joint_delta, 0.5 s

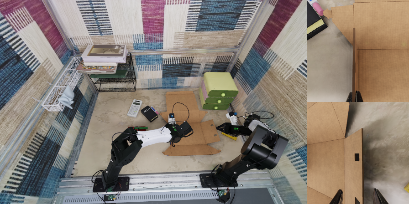R joints -40 93 54 -46 -44 -28, 286 -393 77, 47 50 -73, -2 -82 -58, 40. L joints -63 118 88 -39 -37 -56, 294 -59 81, 64 2 -77, 0 -100 -2, 2. Camera -109 46 883, 63 0 -78, -3 -100 -3

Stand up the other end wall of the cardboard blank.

R534530459581509534501 L500498498500500500498
